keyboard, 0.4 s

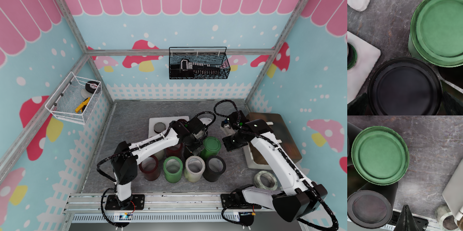R 280 675 335, -6 98 19, 95 0 31, 0. L 110 725 378, 34 90 25, 58 1 -81, 99. Camera 878, 0 78 63, 100 0 0

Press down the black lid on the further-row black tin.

L> d1 r20 w16 i3 q1 l4
